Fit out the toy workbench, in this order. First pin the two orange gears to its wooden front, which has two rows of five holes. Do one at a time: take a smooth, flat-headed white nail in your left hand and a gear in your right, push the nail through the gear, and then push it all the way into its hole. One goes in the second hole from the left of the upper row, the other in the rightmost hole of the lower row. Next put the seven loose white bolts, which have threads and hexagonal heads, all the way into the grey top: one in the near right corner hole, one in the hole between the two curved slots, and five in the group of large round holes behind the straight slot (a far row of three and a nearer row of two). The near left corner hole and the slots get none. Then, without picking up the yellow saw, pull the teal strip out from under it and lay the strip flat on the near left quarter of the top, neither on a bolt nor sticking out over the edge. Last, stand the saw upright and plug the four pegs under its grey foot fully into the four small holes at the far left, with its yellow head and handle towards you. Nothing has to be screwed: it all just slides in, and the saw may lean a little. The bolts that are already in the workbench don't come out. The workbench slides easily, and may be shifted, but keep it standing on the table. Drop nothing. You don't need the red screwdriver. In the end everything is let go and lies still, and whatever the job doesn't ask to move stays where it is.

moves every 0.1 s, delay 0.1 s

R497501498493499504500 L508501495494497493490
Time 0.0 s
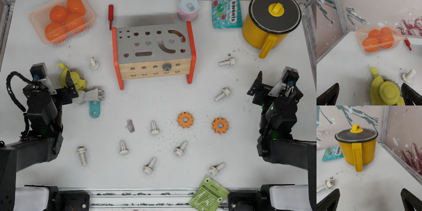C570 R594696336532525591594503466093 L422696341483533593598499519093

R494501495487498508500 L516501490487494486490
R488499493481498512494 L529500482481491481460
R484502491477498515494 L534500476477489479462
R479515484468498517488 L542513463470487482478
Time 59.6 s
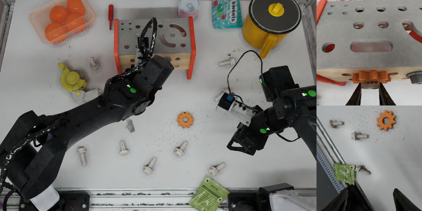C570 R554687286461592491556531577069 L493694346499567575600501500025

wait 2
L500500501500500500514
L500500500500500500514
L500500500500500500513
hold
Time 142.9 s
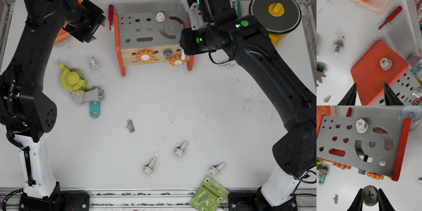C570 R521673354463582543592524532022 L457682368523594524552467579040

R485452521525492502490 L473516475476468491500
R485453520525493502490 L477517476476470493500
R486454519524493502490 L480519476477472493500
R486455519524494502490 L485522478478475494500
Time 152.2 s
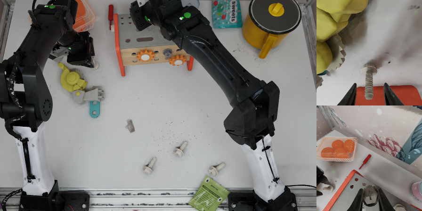C570 R488667382454558567583501555022 L448712361527596501501499600040

L500506499
L500506498
L500506498
L500506498
L500506498
L500506498
R500504500 L500505498
R499508501498500499490 L500505497
R499510501 L500505497
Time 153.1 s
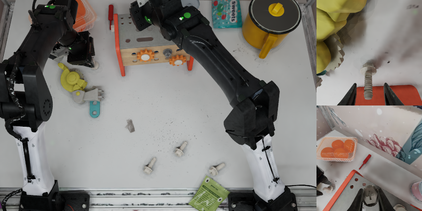C570 R488668382455559567583501555022 L448712361527596501501499600040

R499509501 L500505498
R500505500497502502490 L501504499
R500502500496504505490 L500503499
R500503500499500499490 L500503499
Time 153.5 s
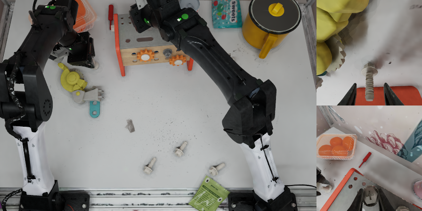C570 R487671382455560566584503554022 L448712361527596501501499600040

R500505500503494493490 L500503499
R499507500501497496490 L500503499
R499506500498501501490 L500503499
R500505500498501501490 L500503499
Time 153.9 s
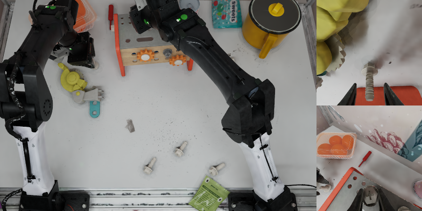C570 R487673382455561566584502555022 L448712361527596501501499600040

R500506500499499499490 L500503499
R500506500 L500503499
R500506500 L500503499
R500504500
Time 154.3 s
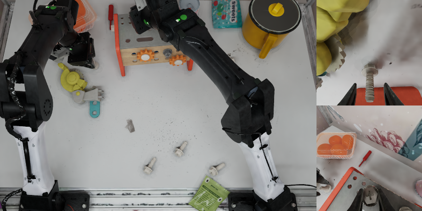C570 R487674382456561565584503554022 L449713361527596500501500600040

R500503500
R500503500
R500502500
R500502500
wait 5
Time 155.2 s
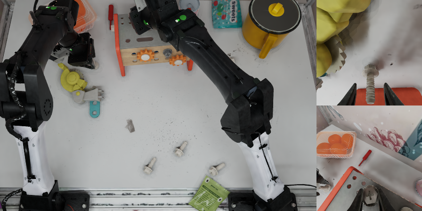C570 R487675382456562565584502555022 L448713361527596500501500600040

hold
hold
hold
L500500500500501500460
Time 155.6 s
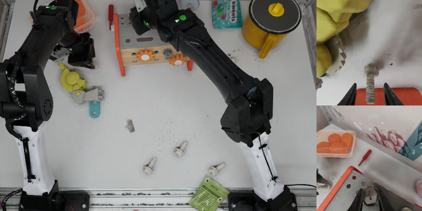C570 R487675382456562565583501555022 L448713361527596500501500600040

L500500500500501500460
L500500500500501500482
L500500500500501500491
L500499500500501500491
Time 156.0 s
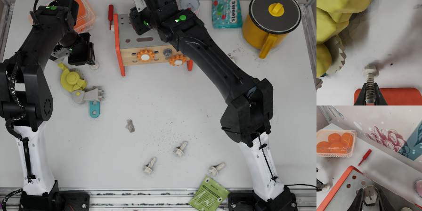C570 R487675382456562565583501555022 L449713361527596500501500600010

L500499500500500500491
hold
hold
L500485500
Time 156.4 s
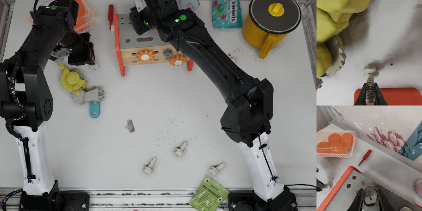C570 R487674382456562565583501555022 L449713361527596500501500600011

L500470500
L506450488504510512491
L512436475507519524491
L521441454511529536491
L524443444517535542491
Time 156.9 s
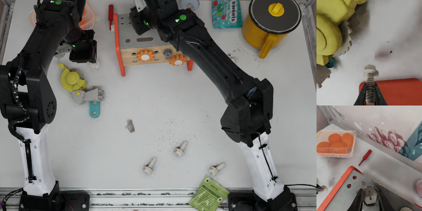C570 R487674382456562565583502555022 L455703355512599500516498599011

L518458439522538544491
L513471450527538543491
L512484460533539540491
L515489468537539537491
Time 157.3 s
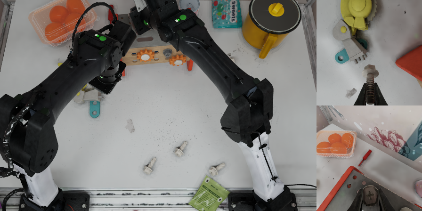C570 R487674382456562565583502555022 L465698328476595519560499580010

L519495472542539533491
L525498476546538529491
L523507486546531523491
L522513495545524517491
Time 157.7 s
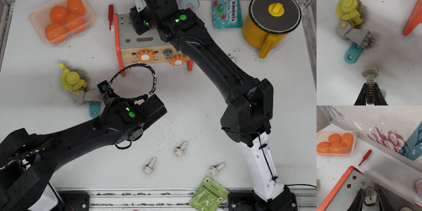C570 R487674382456562565583502555022 L470708310467574559590506543010

L517509509536513507491
L513507516527506502491
L510494519520501497491
L508486516515499496491
